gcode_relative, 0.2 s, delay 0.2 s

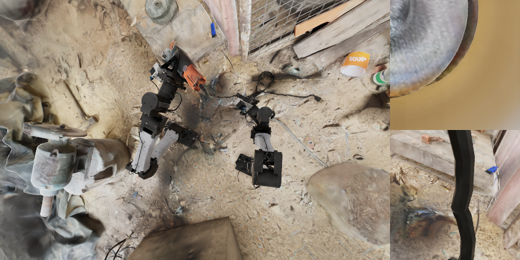R 308 0 129, 44 87 -23, 88 -36 31, 4. L 301 213 463, 100 -7 1, 1 34 94, 55. Camera 167 -50 1118, -11 18 -98, 39 -90 -21

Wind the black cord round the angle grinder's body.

T1 G91 G1 X0.2 Y0.2 Z-0.3 A0.0 B0.0 C0.0 S0.0
T2 G91 G1 X0.0 Y0.0 Z0.0 A0.0 B0.0 C0.0 S13.5
